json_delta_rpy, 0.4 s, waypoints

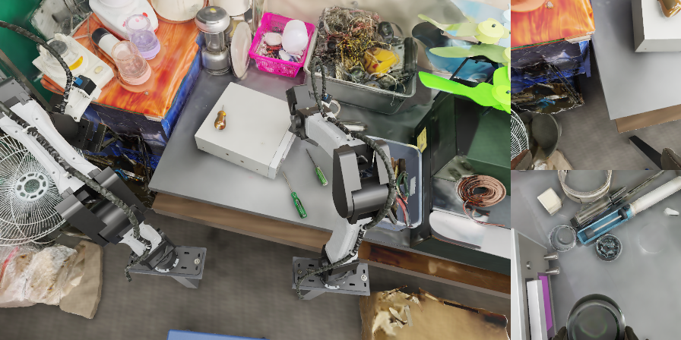R 418 -160 102, 50 -27 -82, -48 -88 0, 39. L 236 387 282, 53 -21 -82, -34 -94 2, 92. Camera -156 -18 884, 47 3 -88, 9 -100 2

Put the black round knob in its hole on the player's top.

{"right": {"position": {"x": -58.2, "y": 144.6, "z": 32.5}, "rotation": {"roll": -1.2, "pitch": -0.5, "yaw": 2.4}, "grip": 0.36}, "left": {"position": {"x": 0.0, "y": 0.0, "z": 0.2}, "rotation": {"roll": 0.0, "pitch": -0.1, "yaw": 0.0}, "grip": 1.00}}
